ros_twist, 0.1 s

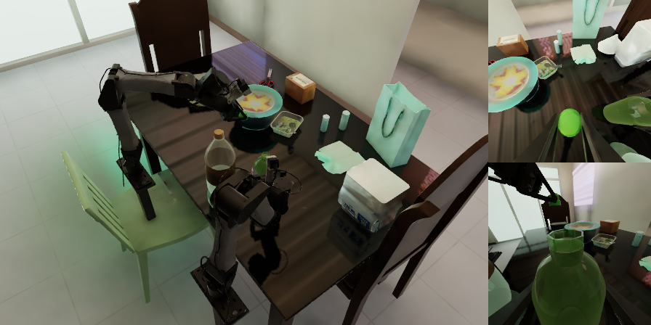R 347 -93 147, 40 91 -5, 91 -41 -7, 73. L 387 90 260, 74 -25 -63, -32 -95 0, 32. Camera -199 -711 1038, 41 56 -72, 80 -60 0

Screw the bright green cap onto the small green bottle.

right_twist: {linear: {x: -0.001, y: -0.001, z: -0.009}, angular: {x: 0.02, y: 0.04, z: -0.01}}
right_gripper: {position: 0.050}
left_twist: {linear: {x: 0.000, y: 0.000, z: 0.000}, angular: {x: 0.00, y: 0.00, z: 0.00}}
left_gripper: {position: 0.015}
